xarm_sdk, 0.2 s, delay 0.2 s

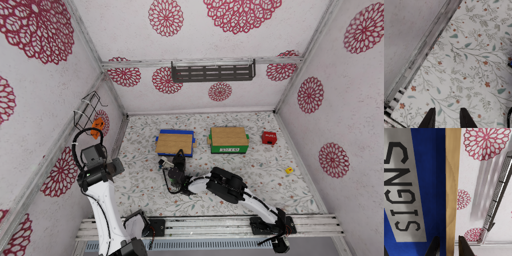R 362 131 91, 100 -10 0, 0 0 100, 21. L 208 422 229, 50 28 -82, 49 -87 1, 29. Camera -115 52 888, 64 1 -77, -2 -100 -3
right.set_servo_cartesian([361.8, 130.7, 91.1, 89.9, 0.0, 84.3])
right.set_gripper_position(194)
left.set_servo_cartesian([207.9, 422.1, 228.6, 179.5, -35.0, 29.7])
left.set_gripper_position(263)

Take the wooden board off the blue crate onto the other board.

right.set_servo_cartesian([362.0, 130.3, 124.4, 89.8, -0.1, 84.7])
right.set_gripper_position(0)
left.set_servo_cartesian([207.7, 422.0, 228.4, 179.5, -34.9, 29.7])
left.set_gripper_position(259)
